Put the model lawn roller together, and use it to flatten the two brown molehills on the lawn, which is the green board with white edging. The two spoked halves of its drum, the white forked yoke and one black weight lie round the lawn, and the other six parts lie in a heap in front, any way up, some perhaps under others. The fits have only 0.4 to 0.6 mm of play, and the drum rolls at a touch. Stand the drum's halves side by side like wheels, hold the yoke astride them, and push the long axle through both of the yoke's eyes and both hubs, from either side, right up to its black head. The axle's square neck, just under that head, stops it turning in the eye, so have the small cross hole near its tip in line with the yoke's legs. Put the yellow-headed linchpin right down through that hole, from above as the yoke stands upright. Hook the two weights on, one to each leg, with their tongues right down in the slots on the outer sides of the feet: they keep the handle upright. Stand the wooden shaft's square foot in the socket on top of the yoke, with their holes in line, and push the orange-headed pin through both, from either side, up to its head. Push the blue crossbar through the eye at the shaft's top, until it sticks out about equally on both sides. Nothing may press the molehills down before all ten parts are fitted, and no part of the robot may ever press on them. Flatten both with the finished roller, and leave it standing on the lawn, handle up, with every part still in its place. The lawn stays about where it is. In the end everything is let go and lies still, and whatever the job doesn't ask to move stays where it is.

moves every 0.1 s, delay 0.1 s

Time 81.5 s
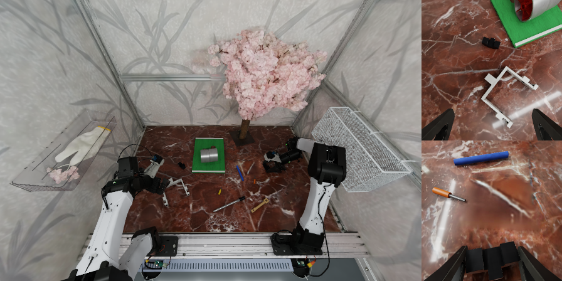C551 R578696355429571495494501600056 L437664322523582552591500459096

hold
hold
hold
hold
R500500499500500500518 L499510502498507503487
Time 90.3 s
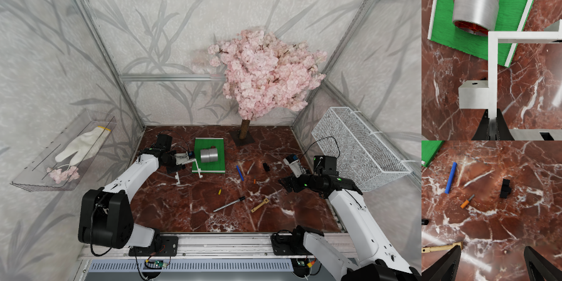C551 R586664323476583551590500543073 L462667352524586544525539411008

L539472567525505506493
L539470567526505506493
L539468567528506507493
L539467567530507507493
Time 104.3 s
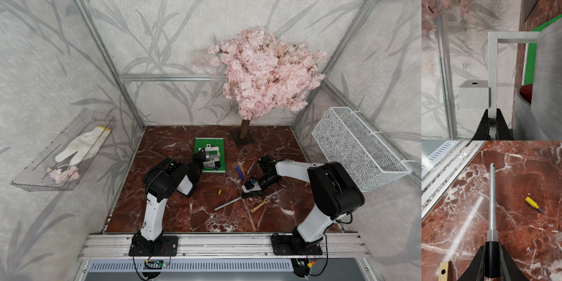C551 R537687308428562469462501592016 L486671372522499597501600501008

R498498501
R499499501
hold
hold
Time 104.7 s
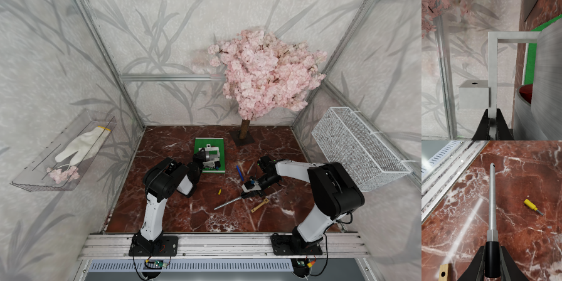C551 R536686308427560469462501593016 L486671372522499597501600501008

hold
hold
R501494507
R502487512500501500490
R505490534500507500490
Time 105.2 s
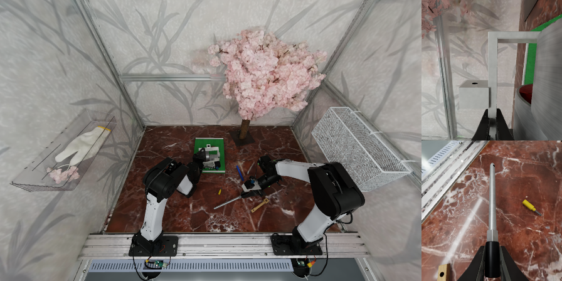C551 R536685311426561471463499593016 L486671372522499597501600501008

R509498550498513501490
R511509563496518501490
R511517568494520501490
R512518566495519501490
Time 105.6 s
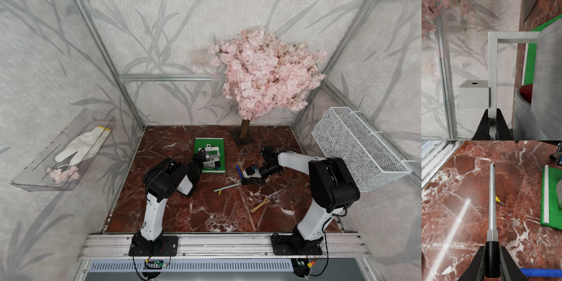C551 R539683329421560484478498598016 L486671372522499597501600501008

R513515565497518501490
R502513548497512501490
R489512531497506501490
R483512515497502501490
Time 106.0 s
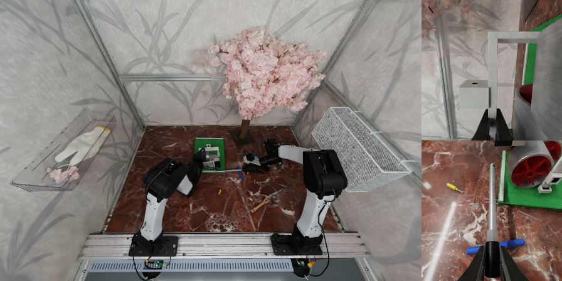C551 R541686348419559496494498600016 L486671372522499597501600501008

R482511508
R488510504
R494510504
R496510502
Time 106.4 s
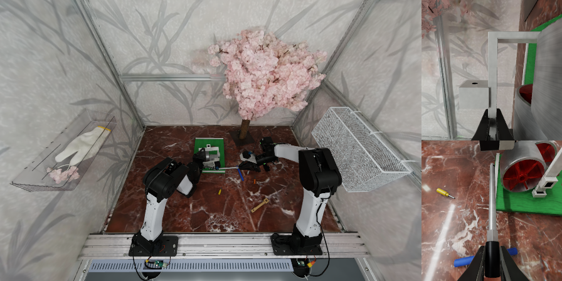C551 R538686349419558496494499600016 L486671372522499597501600501008

R497510501
R497510500
R497510500
R497509500
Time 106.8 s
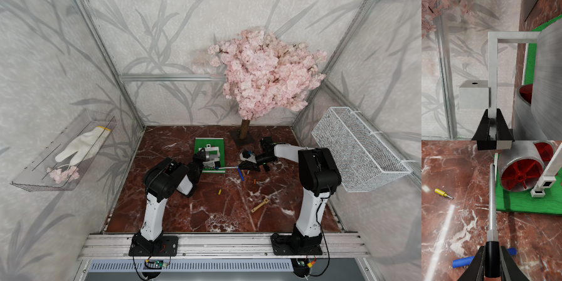C551 R538687349419558495494500600016 L486671372522499597501600501008

R498505500
hold
hold
hold
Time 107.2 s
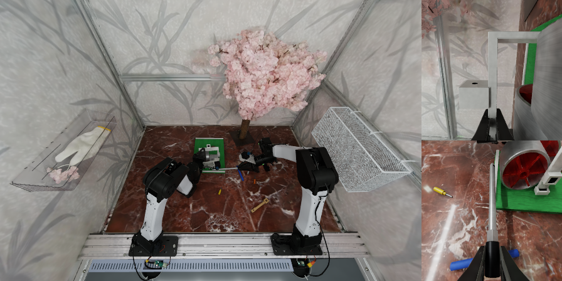C551 R537688349419558495494500600016 L486671372522499597501600501008

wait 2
R499500502
R498500503500499499490
R498500505
R499501503
R500503500
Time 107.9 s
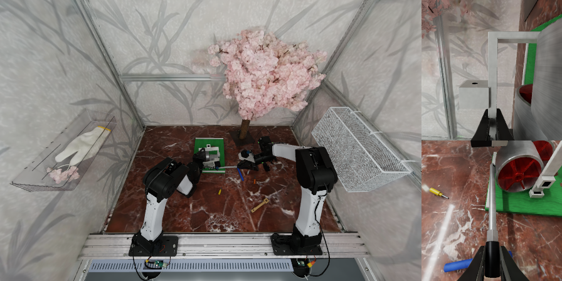C551 R536688352419558495493498600016 L486671372522499597501600501008

R501504499
R502504500
R504503501
R504503501
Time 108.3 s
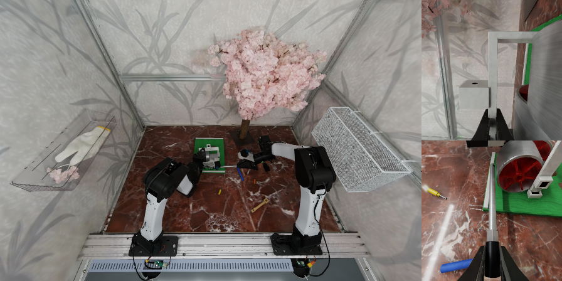C551 R536688353419558495493499600016 L486671372522499597501600501008

R504503501
R504503500
R504503501
R504503501
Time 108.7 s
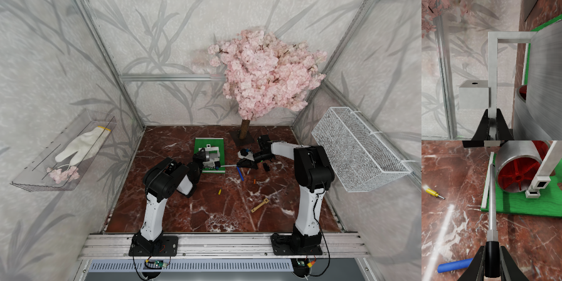C551 R536688353419558495493499600016 L486671372522499597501600501008

R504503501
R504503501
R504503501
R504503502
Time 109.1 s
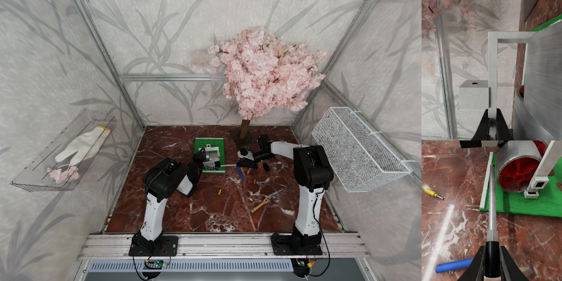C551 R536688354419558495493499600016 L486671372522499597501600501008

R504503502
R504503501
R504503501
R504504501
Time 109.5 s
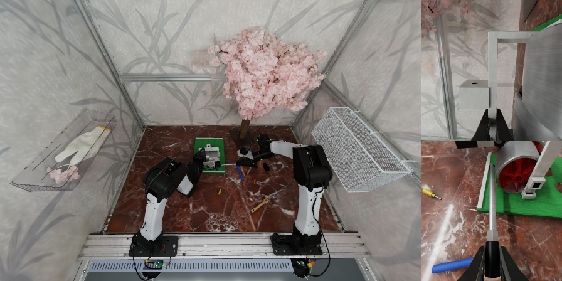C551 R535688356419558494493499600016 L486671372522499597501600501008

R504504501
R504504501
R505503501
R505503502
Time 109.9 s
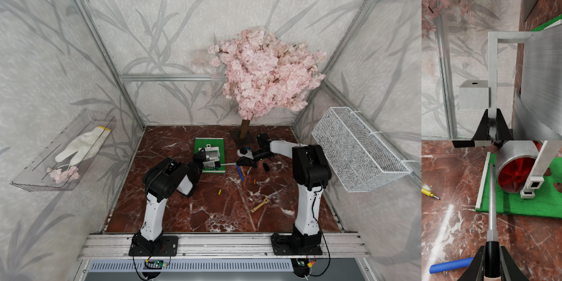C551 R535688356419558494493499600016 L486671372522499597501600501008

R505503502
R504503501
R504503501
R504503501
